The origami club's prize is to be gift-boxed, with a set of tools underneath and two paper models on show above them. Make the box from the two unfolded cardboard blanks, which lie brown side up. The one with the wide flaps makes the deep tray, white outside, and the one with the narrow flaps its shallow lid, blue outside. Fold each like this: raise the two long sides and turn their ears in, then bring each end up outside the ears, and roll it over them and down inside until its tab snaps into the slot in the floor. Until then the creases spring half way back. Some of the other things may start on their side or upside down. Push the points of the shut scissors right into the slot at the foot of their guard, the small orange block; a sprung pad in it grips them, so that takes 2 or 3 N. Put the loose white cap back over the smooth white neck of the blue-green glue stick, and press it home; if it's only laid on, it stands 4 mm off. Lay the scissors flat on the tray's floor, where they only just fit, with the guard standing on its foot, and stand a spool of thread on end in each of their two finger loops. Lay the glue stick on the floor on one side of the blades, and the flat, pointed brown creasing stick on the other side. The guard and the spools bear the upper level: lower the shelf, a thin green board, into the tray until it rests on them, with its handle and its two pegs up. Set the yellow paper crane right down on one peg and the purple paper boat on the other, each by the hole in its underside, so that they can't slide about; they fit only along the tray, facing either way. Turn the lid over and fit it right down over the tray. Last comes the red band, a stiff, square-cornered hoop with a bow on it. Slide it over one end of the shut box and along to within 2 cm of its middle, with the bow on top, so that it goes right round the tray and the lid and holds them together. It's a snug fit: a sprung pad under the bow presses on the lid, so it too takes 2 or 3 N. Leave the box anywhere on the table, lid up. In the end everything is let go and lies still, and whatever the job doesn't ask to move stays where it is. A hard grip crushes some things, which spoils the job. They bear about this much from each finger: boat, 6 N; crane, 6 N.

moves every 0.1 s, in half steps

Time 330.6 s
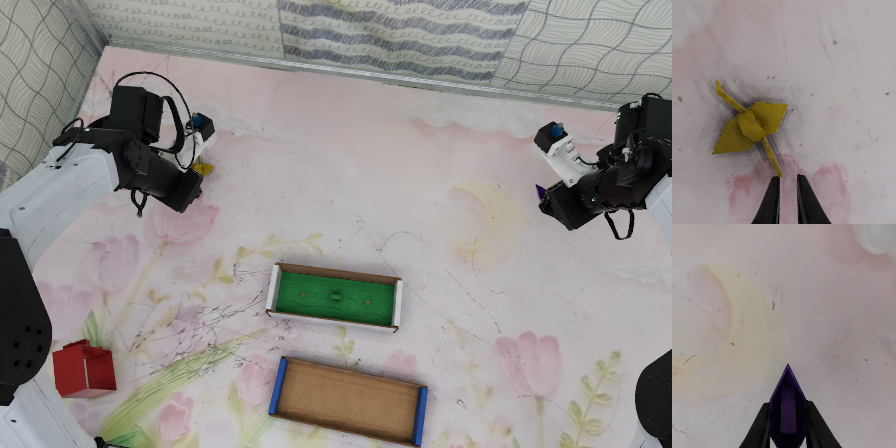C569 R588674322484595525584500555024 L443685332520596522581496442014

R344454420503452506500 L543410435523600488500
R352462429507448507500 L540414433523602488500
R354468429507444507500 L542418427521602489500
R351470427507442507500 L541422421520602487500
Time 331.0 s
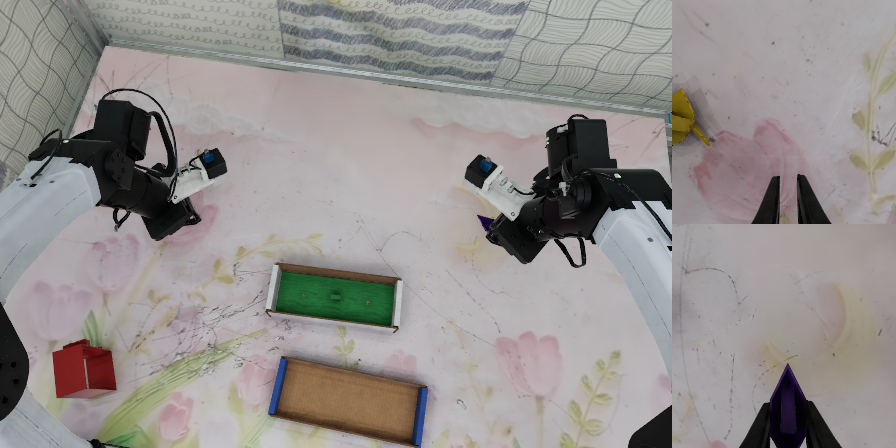C569 R563669309477596519566501575024 L447680319531595510547494412014

R349472426507440507500 L540424417518602487500
R351476423505444507500 L537428424518592487500
R351482422503448510500 L535432434518584487500
R352488419503456510500 L533438451518566487500
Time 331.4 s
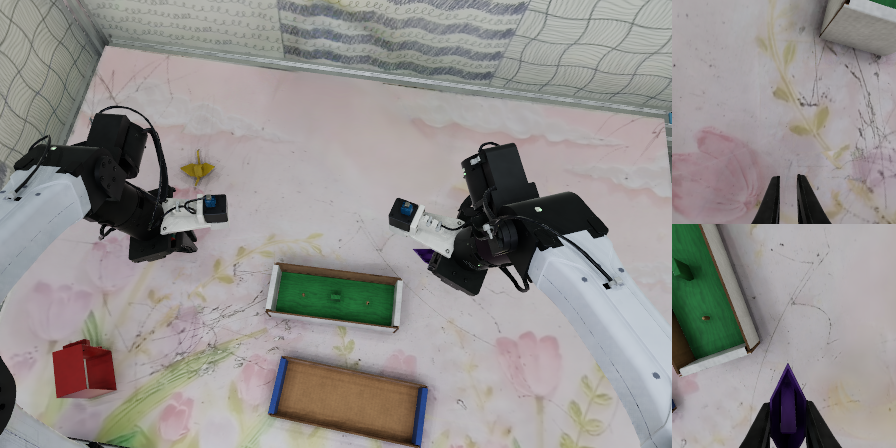C569 R539668296473595512541500591024 L449676306535594496507493401014

R352492419501464510500 L531444465516554487500
R381500435501468508500 L528448484516536487500
R408508455501472508500 L524452500516522487500
R452522479501474508500 L522452509516512487500
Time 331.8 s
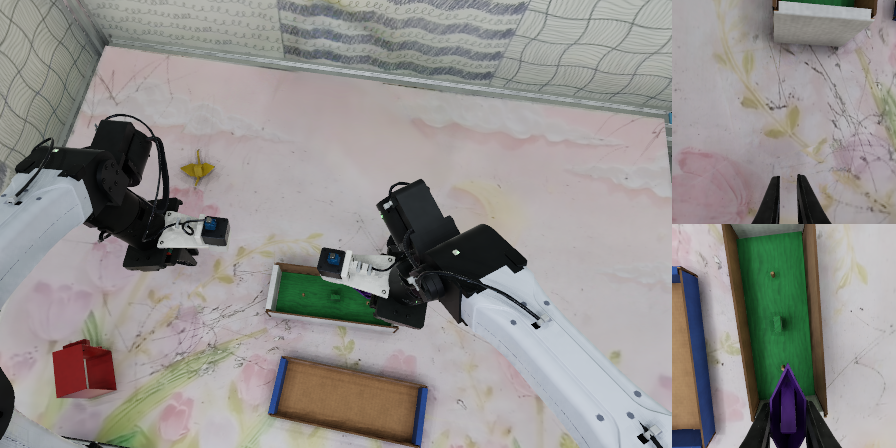C569 R520668284470595507521500598024 L450675301535593489491492401014

R481534495501476506500 L522454513516508487500
R494532499499480506500 L522454515516506487500
R494526499497486505500 L520454515517506489500
R496518499495492507500 L519458515515504490500
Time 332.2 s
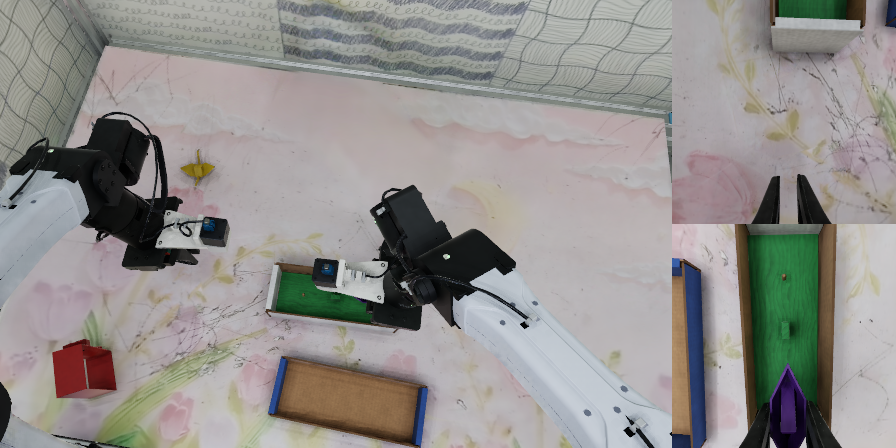C569 R519671284469595506514498599024 L451672301537592492489496401014

R496512499495494507500 L514470514511502492500
R496512499495496507500 L508484513506500497500
R498512498495496505500 L503494510
R497512496495498505500 L501498506
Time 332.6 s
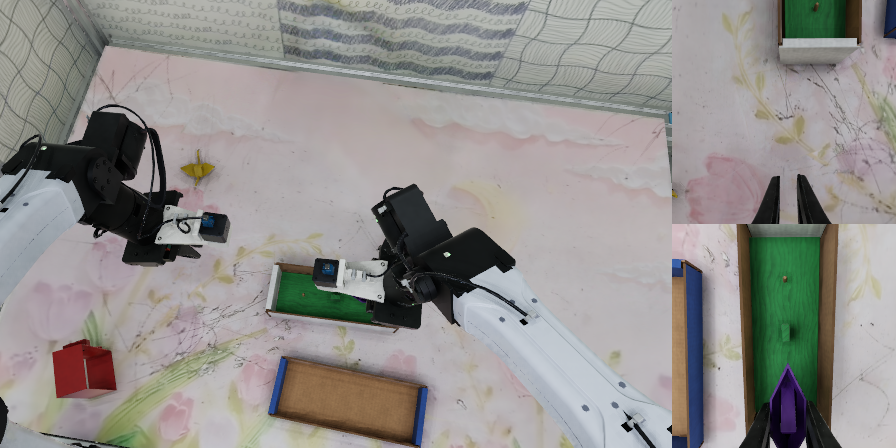C569 R518671284468595505512499599024 L453669303540592495488499401014

R497508496
R497504496
hold
hold
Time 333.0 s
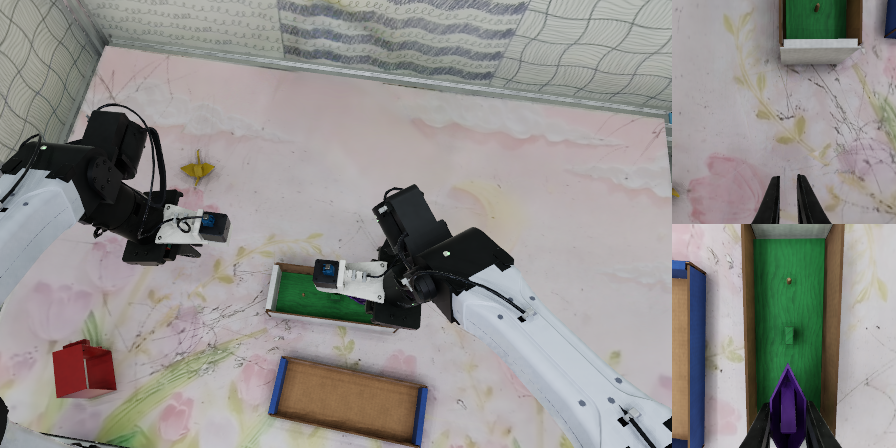C569 R518672284466594503512501599024 L453669303540592495488500401014

hold
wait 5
R503522504 L494504515500484500508
R505544505 L492506529500466500508
R503550504 L488508544502454500505
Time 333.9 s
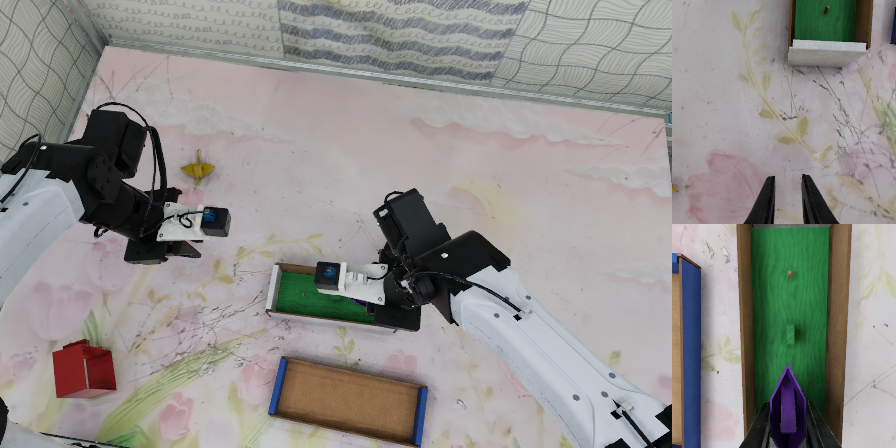C569 R519677283467594502512502599024 L453669304540592497495499400021

R501542506 L488512552502446500500
R495518509 L484514555502442500500
R495504509 L484516555502438500500
R497502507 L482518553502438500500
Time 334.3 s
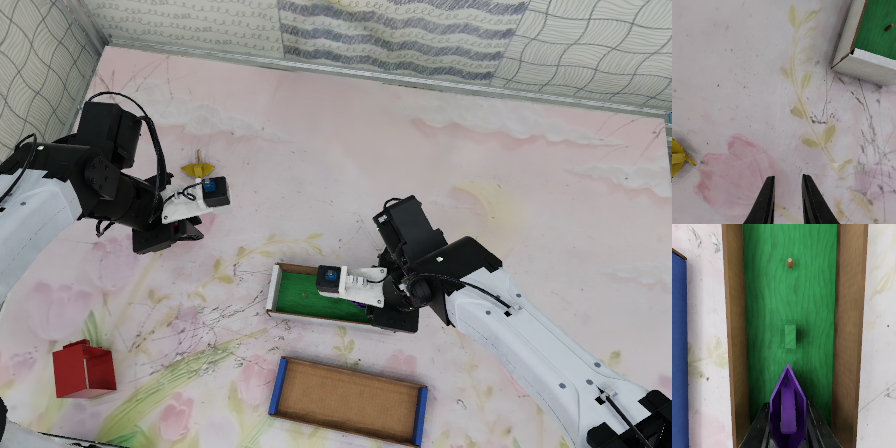C569 R518680284466594502512502599024 L452669311539592508522499402021

R499500504 L482520553500438500500
L480520554500438500500
L480520558502436502500
L480522558502436502500
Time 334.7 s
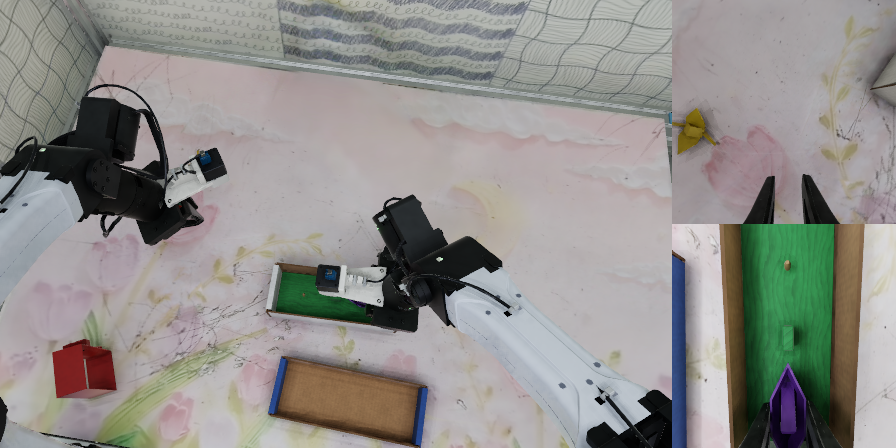C569 R518680284466594503512501599024 L450669318535592519549499413021

L480526556500436502500
L478526556500436500500
L480526556502436500500
L483520559504438499500
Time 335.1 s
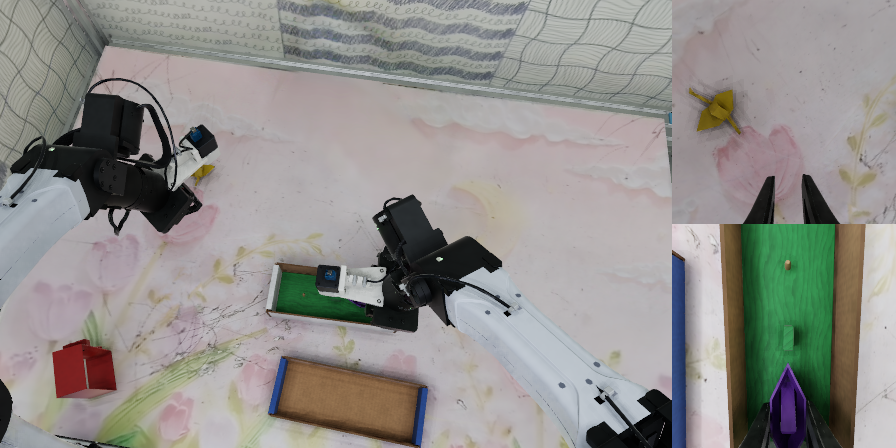C569 R518680284466594503512501599024 L447672324528592527573498431021

L483516563504438501500
L484514565506438501500
L482508569508436501500
L482506569509436503500
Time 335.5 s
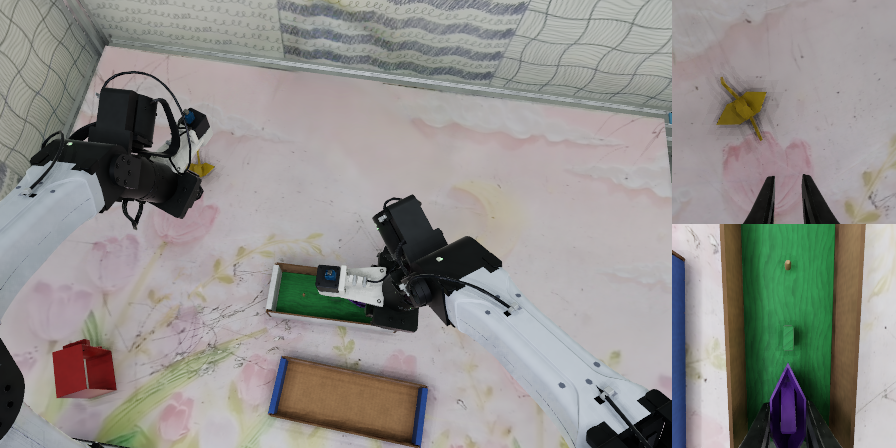C569 R518680284466594503512501599024 L446674330519593532589498455021

L480504570509436503500
L484504553509454503500
L483504547509456503500
L482506543509458503500
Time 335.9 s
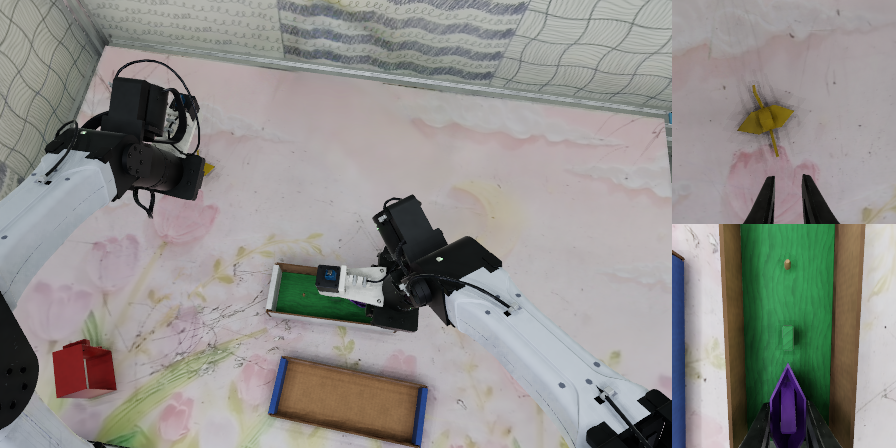C569 R518680284466594503512501599024 L445675336511593536597498476021

L485506547509460503500
L488506538509470503500
L487504534507474503500
L489504534507474503500
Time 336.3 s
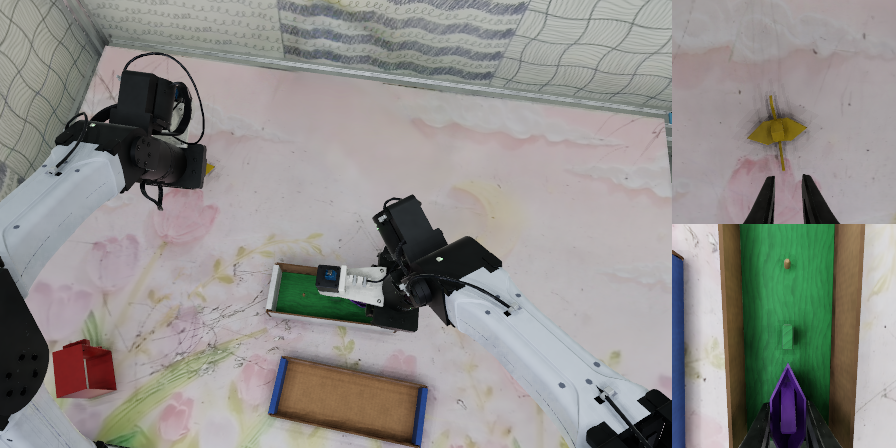C569 R518680284466594503512501599024 L444675339506593537599498489021

L489504536507474503500
L488508530505472503500
L485510524503474504500
L487510520503480504500
